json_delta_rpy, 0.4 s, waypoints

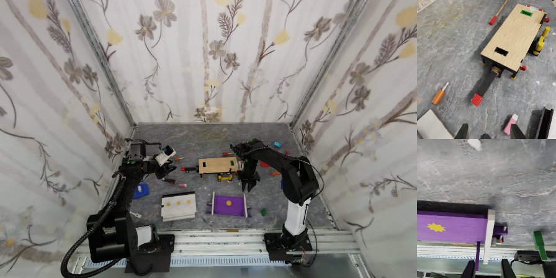R 219 -136 84, -45 6 -89, -3 -100 -5, 24. L 307 228 170, 45 -64 -62, -83 -56 -1, 37. Camera -127 63 893, 64 -2 -77, -1 -100 1

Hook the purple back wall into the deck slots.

{"right": {"position": {"x": -16.0, "y": -1.8, "z": -12.0}, "rotation": {"roll": -3.1, "pitch": 3.5, "yaw": -3.4}}, "left": {"position": {"x": -2.1, "y": -8.6, "z": 6.2}, "rotation": {"roll": -3.2, "pitch": -1.0, "yaw": -3.3}, "grip": 0.40}}
